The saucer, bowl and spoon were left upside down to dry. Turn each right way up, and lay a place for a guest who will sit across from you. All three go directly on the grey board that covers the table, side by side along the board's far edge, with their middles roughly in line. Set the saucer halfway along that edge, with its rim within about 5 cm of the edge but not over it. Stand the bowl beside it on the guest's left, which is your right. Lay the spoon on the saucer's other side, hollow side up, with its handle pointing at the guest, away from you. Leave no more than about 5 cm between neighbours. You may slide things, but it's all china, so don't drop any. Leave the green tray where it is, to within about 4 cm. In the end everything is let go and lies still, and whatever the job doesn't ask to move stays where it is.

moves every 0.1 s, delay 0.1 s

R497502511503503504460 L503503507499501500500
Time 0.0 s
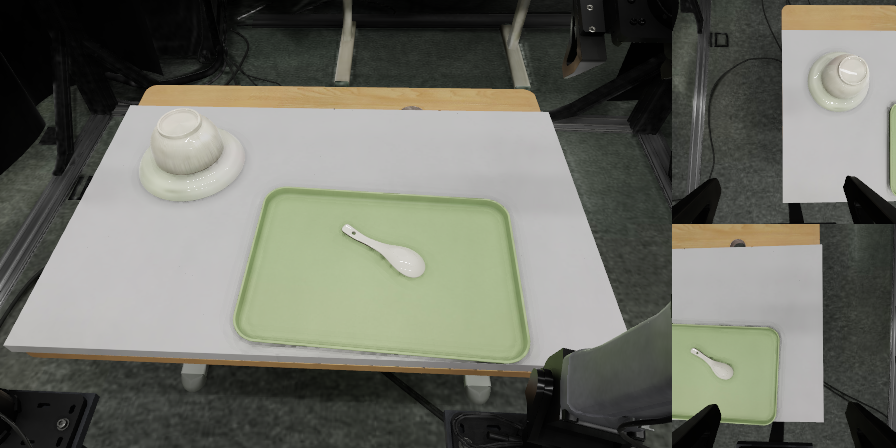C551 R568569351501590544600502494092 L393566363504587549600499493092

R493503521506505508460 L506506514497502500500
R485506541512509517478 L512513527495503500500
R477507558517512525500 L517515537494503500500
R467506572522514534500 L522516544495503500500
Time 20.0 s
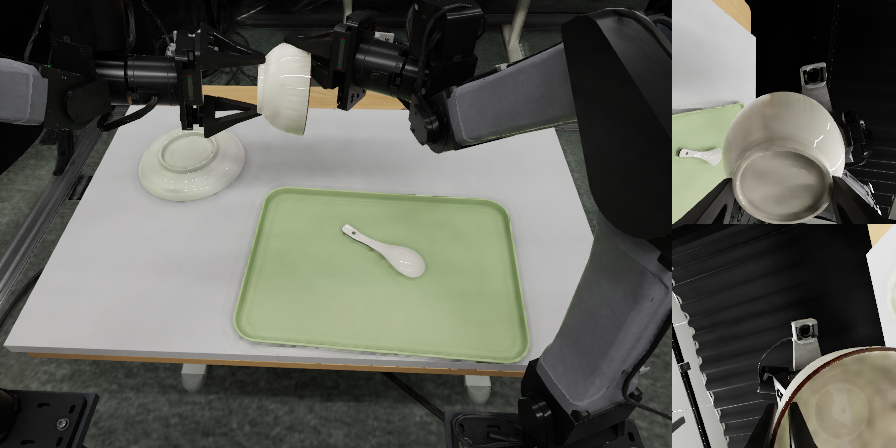C551 R484580384410498543487597478011 L475588378597520517520402504070

R502502501 L499502503
R502502501 L499502503
R502502501 L499502503
R502502501 L499502503
R502502501 L499502503
R501502501 L499502503499499500523
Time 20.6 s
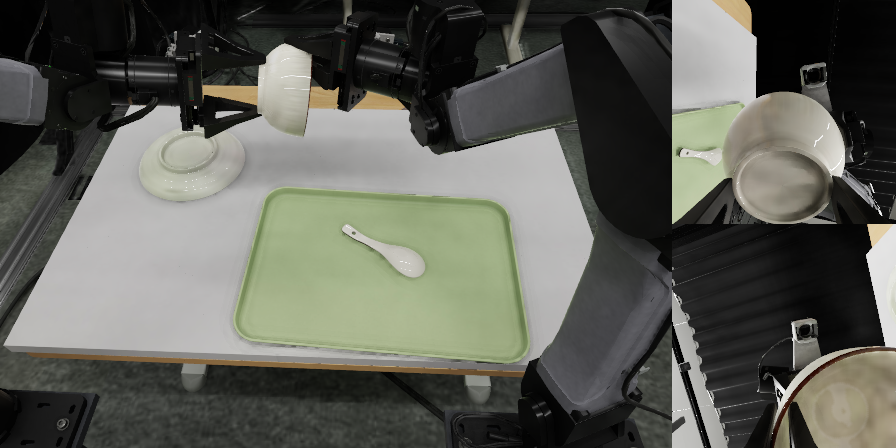C551 R485580384410498543487597478011 L475588378597520516520402504070

R501501502 L499501503500499500523
L499501502500500500520
R498497499 L499501502
R496495497 L500501502
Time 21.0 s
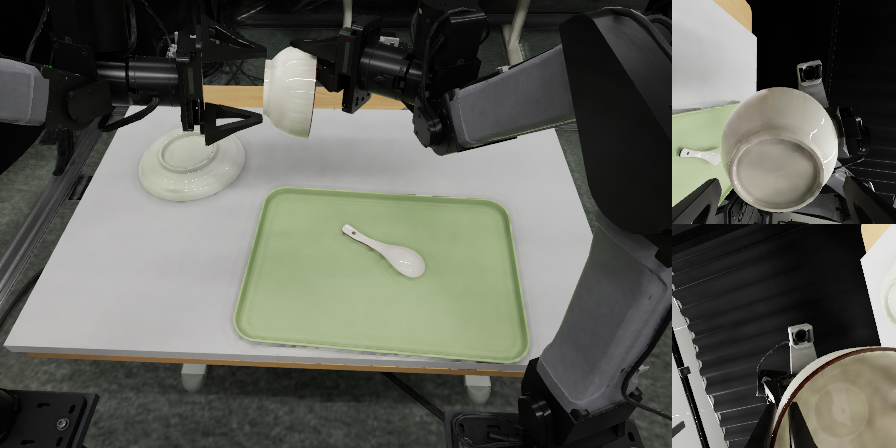C551 R486582385410499544487596476011 L475588378597520516520402504091

R496495497
R495494497
R495494497 L499501502
R496494497 L493499501
R496494497 L487498499
R503494495 L474495496
R511494493 L462493492
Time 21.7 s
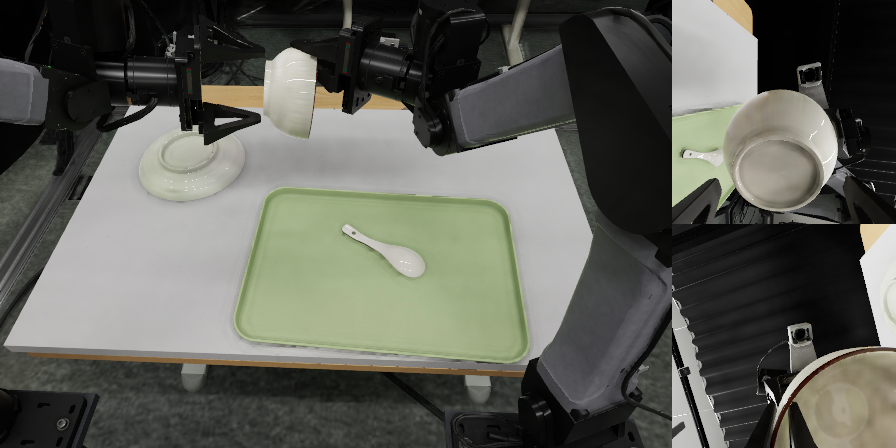C551 R486582385410499545487596476011 L472589379596521517520402504091

R520494496502500498490 L454490490496500500500
R525490499505501496490 L452486490494500501500
R523487509509504489490 L463491500486497504469
R521488518513507483490 L475498511478494507469
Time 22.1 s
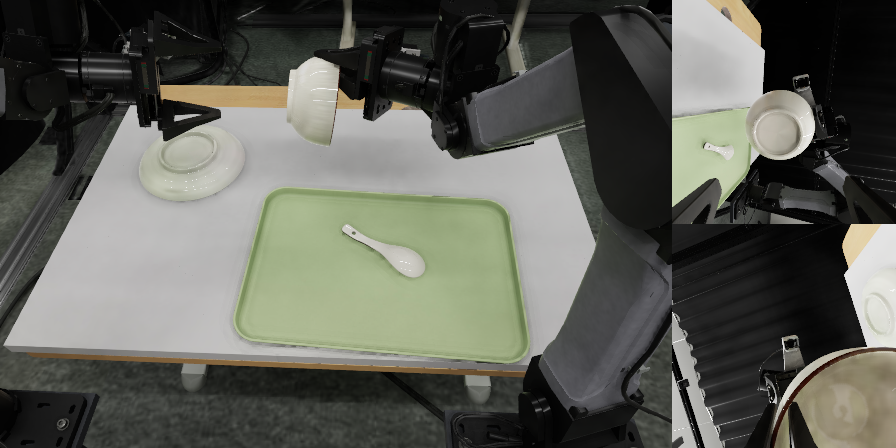C551 R496588388414505550490596473011 L457588381595524522522403511077

R514492530515509474490 L496505526468488512483
R511493543517512467490 L509520537459482518500
R513501546516511460490 L513544538451475524500
R516516543513511456490 L515558530447471529500
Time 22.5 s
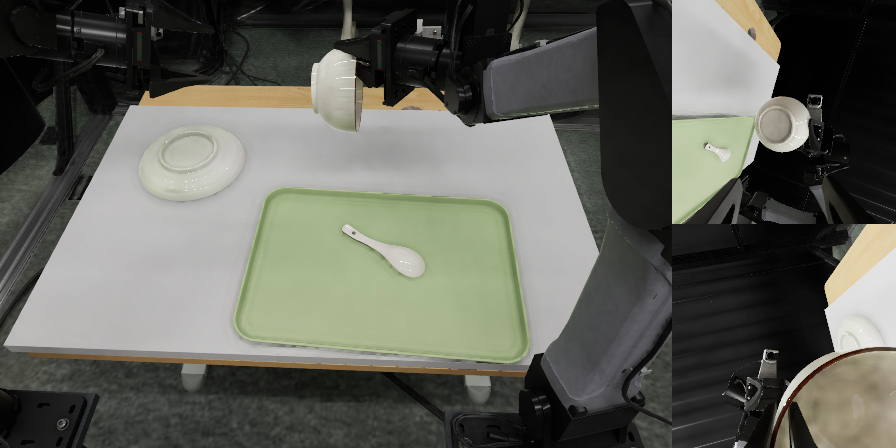C551 R501587399423520560514598484011 L460586395587542525531413537061

R518533533507507452490 L508566517448467534500
R519538524504503450490 L501568511451465538500
R520534516503498450490 L491571498456464542500
R521528511503494450490 L484574489460463546500
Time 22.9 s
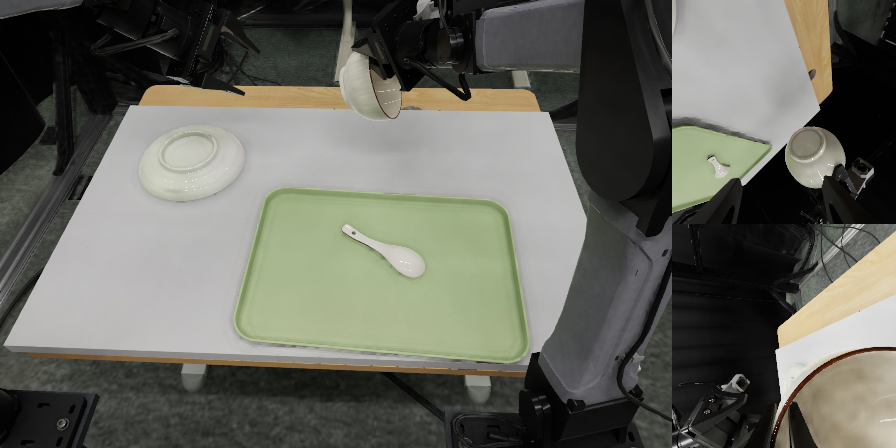C551 R510599409444550566554583483011 L468603404562576520539448575061

R520525504501489451490 L475570479466465549500
R520524499499486451490 L470564474472467550500
R521522493497483452490 L466550472479473544500
R522521489495480453490 L464537472483477539500
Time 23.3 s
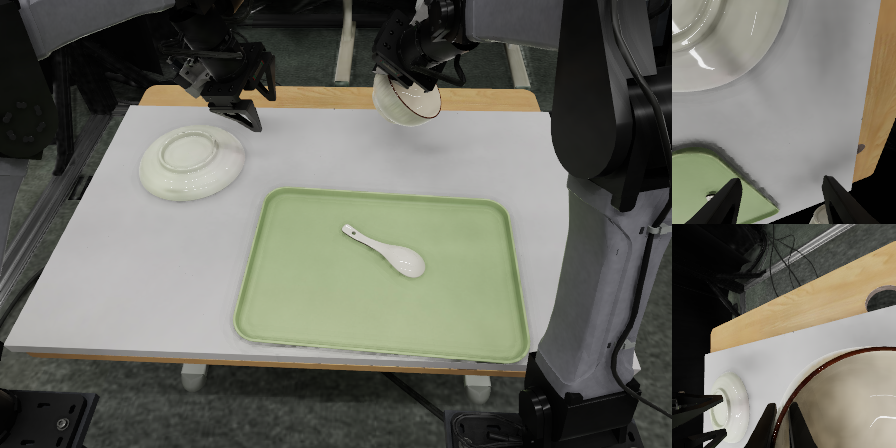C551 R519609410465573560585551487010 L469622402522597510532483593061

R521519487493479456490 L466521477488483528500
R520519486493479459490 L471509483492488519500
R515522486493482466490 L476504484493491513500
R511525488494484473490 L482502486495493510500
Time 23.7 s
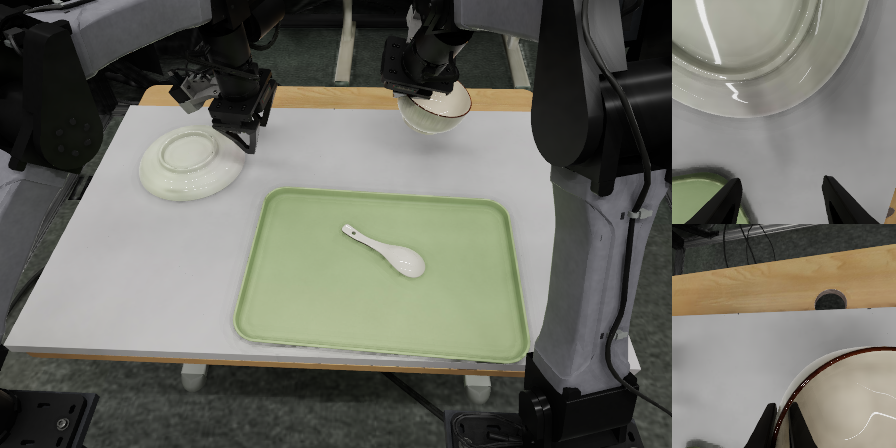C551 R526617407486586548599516500010 L464627399504600506525493597061

R504526493497488481490 L485502488495494508500
R500527496499491487490 L486502489495495507500
R497527496500494492490 L487502488495496507500
R494525500501495494490 L487502488495496507500
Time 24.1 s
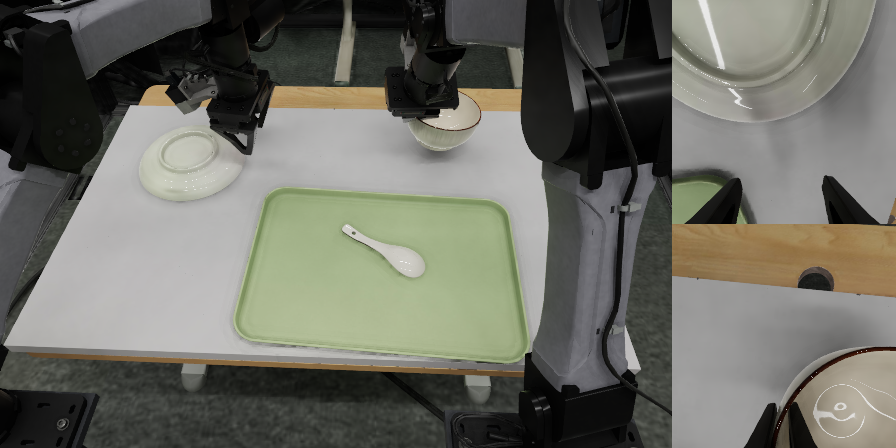C551 R529627404493590542600504507010 L464627399503600506524494597061

R492518504503496496490 L487502489495496507500
R492512506504497496490 L488502489495496507500
R492508505504497496490 L488502489495496507500
R492509503503497497490 L488502489495496507500
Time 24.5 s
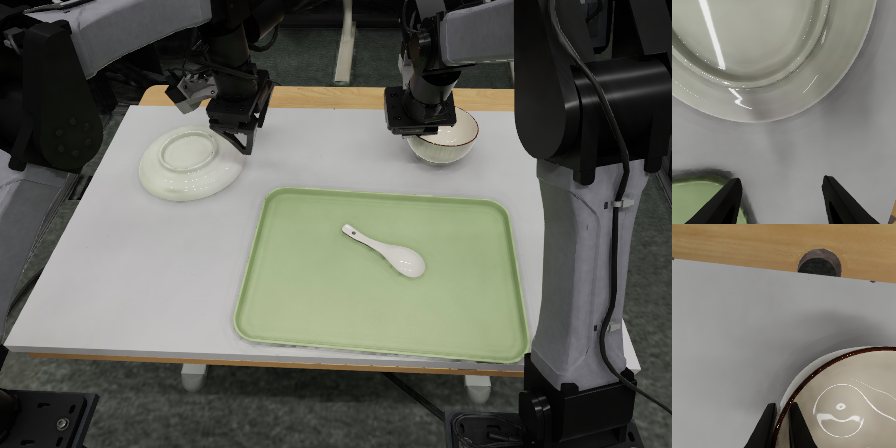C551 R529632405494590544600503508010 L464626399503600506524493597061

R492509500501497497490 L487504489495496507500
R492508498500497497490 L488505488495496507500
R492508496498497497490 L488505488495496507500
R492508495498497497490 L488505489495496507500
